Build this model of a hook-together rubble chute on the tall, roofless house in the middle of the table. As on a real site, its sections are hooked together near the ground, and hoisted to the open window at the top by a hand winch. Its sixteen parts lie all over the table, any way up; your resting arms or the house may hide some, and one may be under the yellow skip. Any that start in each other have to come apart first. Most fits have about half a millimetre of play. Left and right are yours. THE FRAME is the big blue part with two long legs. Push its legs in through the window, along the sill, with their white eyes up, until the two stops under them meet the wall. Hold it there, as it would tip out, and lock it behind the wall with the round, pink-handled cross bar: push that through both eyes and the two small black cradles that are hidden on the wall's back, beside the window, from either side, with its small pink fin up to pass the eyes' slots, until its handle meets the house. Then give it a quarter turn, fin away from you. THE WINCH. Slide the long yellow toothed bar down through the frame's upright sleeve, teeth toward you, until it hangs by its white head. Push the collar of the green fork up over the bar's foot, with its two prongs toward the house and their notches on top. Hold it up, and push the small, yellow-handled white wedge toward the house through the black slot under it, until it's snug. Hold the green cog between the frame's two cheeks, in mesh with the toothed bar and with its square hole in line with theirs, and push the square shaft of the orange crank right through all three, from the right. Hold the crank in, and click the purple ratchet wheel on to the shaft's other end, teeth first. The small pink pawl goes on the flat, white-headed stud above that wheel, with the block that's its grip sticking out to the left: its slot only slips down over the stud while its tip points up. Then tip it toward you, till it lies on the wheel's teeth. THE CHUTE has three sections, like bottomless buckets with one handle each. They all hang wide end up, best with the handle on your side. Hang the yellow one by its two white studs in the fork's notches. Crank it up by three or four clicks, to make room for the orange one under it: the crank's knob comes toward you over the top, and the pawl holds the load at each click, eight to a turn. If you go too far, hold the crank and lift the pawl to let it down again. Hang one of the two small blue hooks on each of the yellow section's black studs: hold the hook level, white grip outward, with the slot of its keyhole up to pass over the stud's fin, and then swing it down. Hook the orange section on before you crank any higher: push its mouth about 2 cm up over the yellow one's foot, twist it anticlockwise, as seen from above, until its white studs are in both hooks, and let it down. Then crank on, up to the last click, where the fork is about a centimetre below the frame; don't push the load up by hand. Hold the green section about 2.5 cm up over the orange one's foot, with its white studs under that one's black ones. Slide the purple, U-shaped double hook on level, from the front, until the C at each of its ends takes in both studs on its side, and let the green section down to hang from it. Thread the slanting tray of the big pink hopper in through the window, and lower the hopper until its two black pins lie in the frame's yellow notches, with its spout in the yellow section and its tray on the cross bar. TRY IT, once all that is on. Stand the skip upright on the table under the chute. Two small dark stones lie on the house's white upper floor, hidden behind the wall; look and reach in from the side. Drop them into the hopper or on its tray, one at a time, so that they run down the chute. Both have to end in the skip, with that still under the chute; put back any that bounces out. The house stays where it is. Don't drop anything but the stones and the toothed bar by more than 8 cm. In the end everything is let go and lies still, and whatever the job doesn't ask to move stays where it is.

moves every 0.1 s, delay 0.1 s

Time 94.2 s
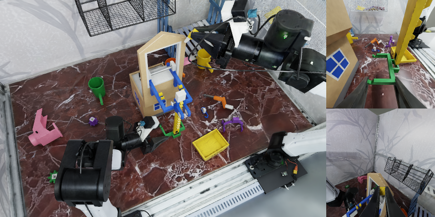C559 R513599357407495536537483591012 L497698341587526542543500410052

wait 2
R499502500
R499503500
R499503500
R499503500
R500502500
R500502500
R500502500
R500502500
R492512486509496492490
R485522472518492485490
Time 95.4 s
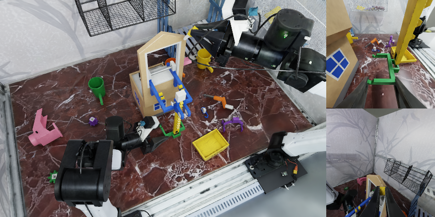C559 R513598358407493537537483591012 L497698341587526542543500410052

R481531462526489480490
R480535458531487477490
R482537461533488476490
R483536461535488476490
R484537461535488477490
